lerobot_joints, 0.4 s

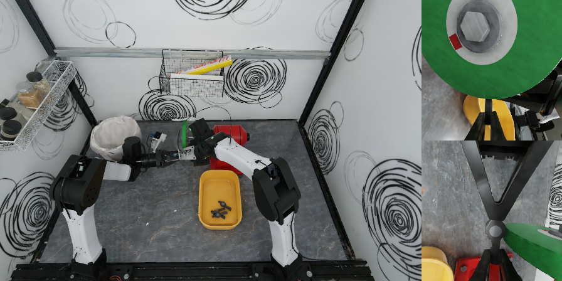R joints 34 114 93 -35 -7 -68, 408 10 142, 38 42 -83, 86 17 48, 12. L joints -11 116 56 40 66 -42, 402 68 139, 20 -97 -13, -45 -21 87, 8. Camera -133 -55 883, 64 -1 -76, -1 -100 1
{"right_j1.pos": 34.5, "right_j2.pos": 114.1, "right_j3.pos": 93.0, "right_j4.pos": -34.7, "right_j5.pos": -7.2, "right_j6.pos": -68.5, "right_grip.pos": 13, "left_j1.pos": -11.2, "left_j2.pos": 116.2, "left_j3.pos": 55.7, "left_j4.pos": 40.0, "left_j5.pos": 65.9, "left_j6.pos": -41.6, "left_grip.pos": 9}

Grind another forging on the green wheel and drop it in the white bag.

{"right_j1.pos": 35.6, "right_j2.pos": 110.2, "right_j3.pos": 86.0, "right_j4.pos": -30.9, "right_j5.pos": -7.1, "right_j6.pos": -68.2, "right_grip.pos": 38, "left_j1.pos": -11.8, "left_j2.pos": 113.6, "left_j3.pos": 49.9, "left_j4.pos": 42.9, "left_j5.pos": 64.6, "left_j6.pos": -41.3, "left_grip.pos": 0}
